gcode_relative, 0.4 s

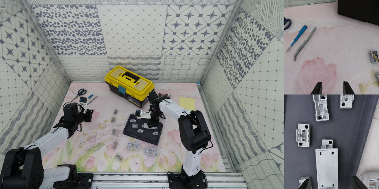R 323 -115 67, 1 25 -97, 99 -11 -1, 54. L 373 278 125, 80 -14 -59, -17 -99 0, 28. Camera -109 -63 886, 63 0 -77, 0 -100 0

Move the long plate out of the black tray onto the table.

T1 G91 G1 X-0.8 Y1.3 Z-16.7 A-0.1 B0.3 C-0.3 S53.9
T2 G91 G1 X0.0 Y0.0 Z0.0 A0.0 B0.0 C0.0 S28.8
